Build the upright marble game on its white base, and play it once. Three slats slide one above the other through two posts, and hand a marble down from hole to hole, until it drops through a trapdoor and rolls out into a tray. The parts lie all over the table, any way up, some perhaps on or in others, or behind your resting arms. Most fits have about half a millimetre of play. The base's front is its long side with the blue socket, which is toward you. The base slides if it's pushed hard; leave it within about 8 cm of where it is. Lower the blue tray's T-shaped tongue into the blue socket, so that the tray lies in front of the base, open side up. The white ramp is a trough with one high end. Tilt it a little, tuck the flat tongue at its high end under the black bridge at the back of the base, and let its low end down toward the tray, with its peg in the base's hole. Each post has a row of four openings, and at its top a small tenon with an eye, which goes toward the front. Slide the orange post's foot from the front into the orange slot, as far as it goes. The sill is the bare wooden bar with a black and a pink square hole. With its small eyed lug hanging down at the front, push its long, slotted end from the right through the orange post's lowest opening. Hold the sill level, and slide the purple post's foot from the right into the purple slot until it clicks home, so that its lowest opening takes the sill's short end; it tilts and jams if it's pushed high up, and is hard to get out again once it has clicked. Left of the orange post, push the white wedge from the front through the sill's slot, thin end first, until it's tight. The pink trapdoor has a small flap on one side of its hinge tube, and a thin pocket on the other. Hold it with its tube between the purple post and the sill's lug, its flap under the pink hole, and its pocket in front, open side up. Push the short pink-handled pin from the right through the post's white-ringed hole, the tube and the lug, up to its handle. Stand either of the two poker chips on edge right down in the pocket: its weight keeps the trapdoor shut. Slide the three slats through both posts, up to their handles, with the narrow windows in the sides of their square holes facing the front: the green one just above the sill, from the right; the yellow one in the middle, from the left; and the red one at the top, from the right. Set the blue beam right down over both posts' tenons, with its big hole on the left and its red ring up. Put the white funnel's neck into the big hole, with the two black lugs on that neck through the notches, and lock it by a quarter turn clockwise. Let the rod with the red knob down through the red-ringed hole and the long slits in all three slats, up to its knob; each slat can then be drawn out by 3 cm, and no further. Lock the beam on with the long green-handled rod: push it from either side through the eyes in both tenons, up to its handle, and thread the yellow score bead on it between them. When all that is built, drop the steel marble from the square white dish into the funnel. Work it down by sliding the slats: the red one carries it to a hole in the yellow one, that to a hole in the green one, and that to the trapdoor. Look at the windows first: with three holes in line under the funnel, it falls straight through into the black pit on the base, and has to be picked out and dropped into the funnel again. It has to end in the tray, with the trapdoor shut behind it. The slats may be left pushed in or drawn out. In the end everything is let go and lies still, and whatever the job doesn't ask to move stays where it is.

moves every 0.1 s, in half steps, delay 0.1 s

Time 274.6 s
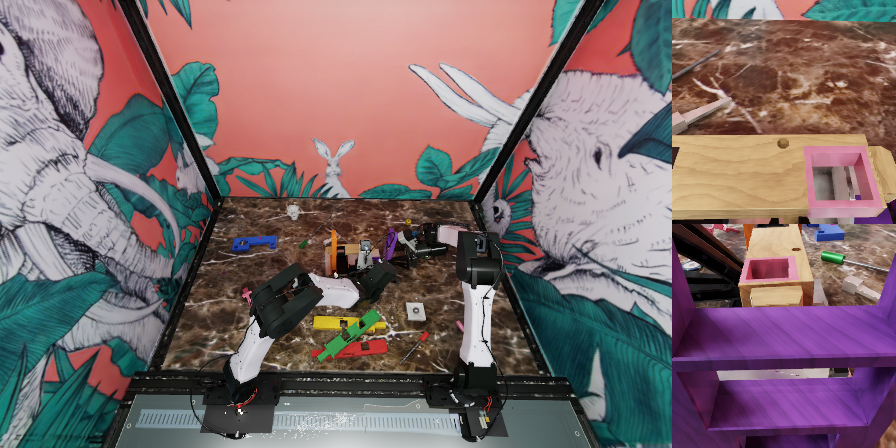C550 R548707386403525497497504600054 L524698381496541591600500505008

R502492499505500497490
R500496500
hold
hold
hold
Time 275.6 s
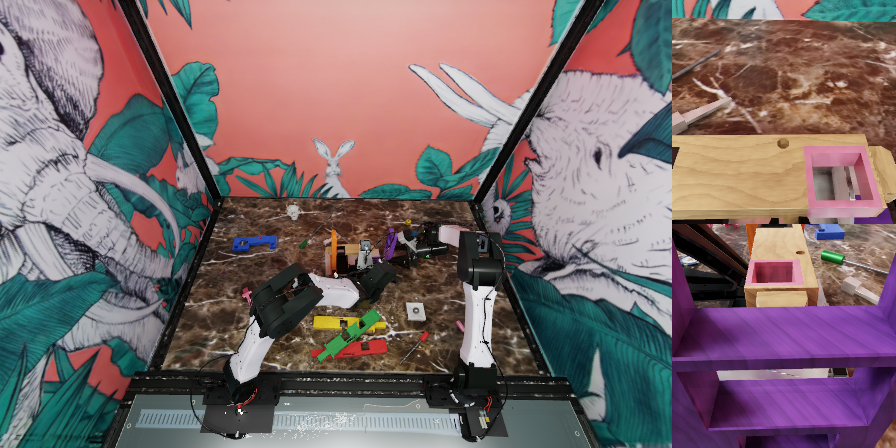C550 R548706386404526497497501600054 L524698381496541591600500505008

R492498498
R492498498
R490498499503498501490
R491498501
R491498501
R493498500
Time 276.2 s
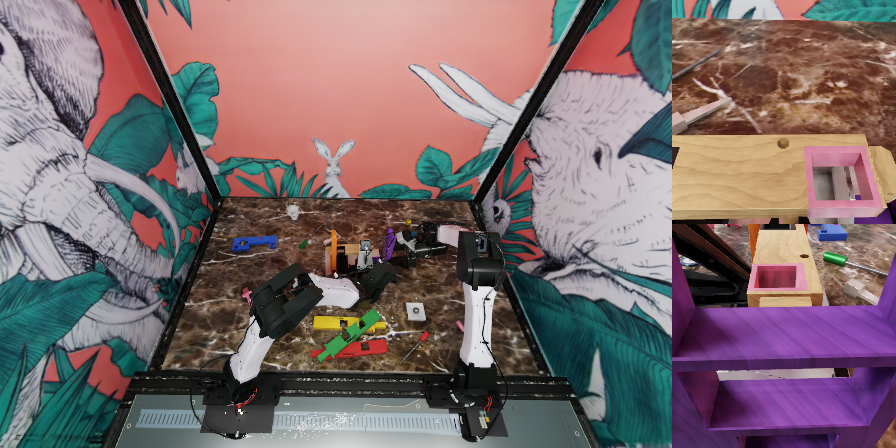C550 R547705386404526497496500600054 L524698381496541591600500505008

R495500499
hold
hold
hold
hold
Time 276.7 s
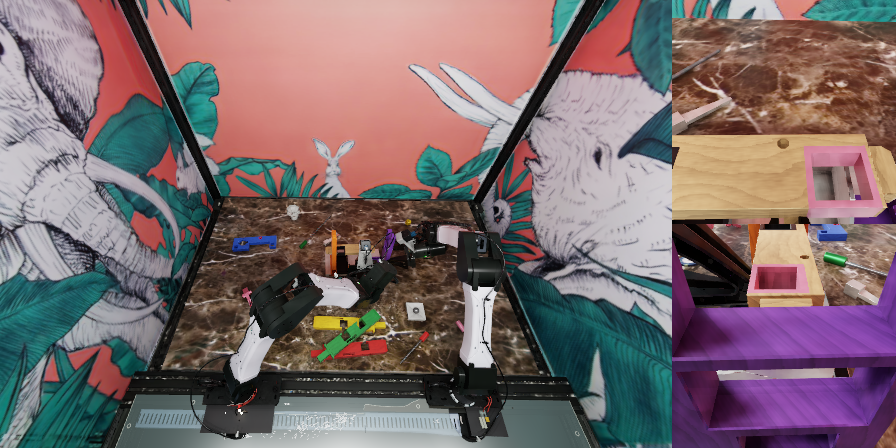C550 R546706386404527497497500600054 L524698381496541591600500505008

R495498499
R492496498499498503490
R490496499
R488494500
R487494501498498504490
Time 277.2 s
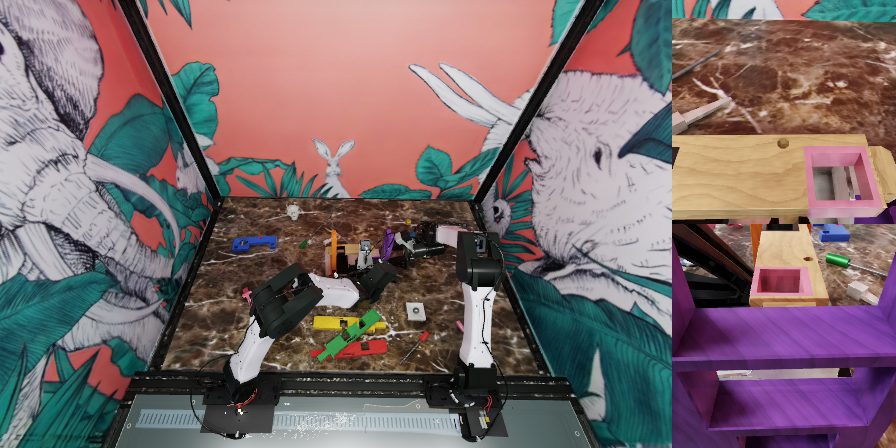C550 R545706386404527496496500600054 L524698381496541591600500505008

R484494500
R486494499
R483494498
R483496498
R483496498
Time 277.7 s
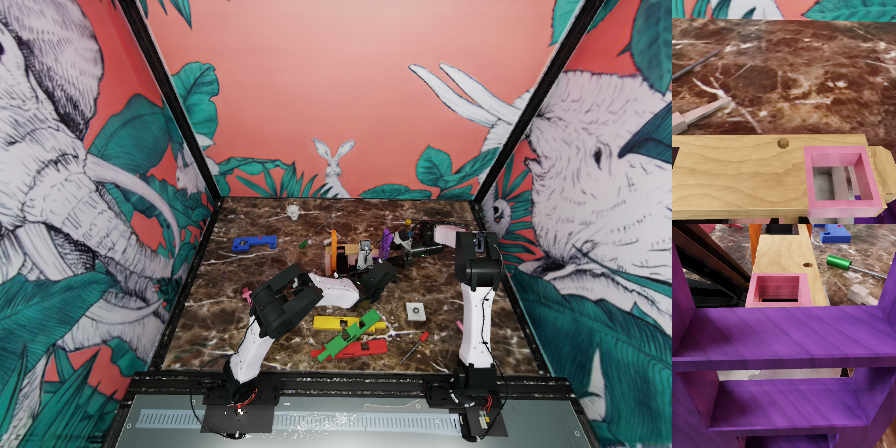C550 R543706386404527496495499600054 L524698381496541591600500505008

R486498499497502502490
R485500502
R487500501
R487498501
R488500500
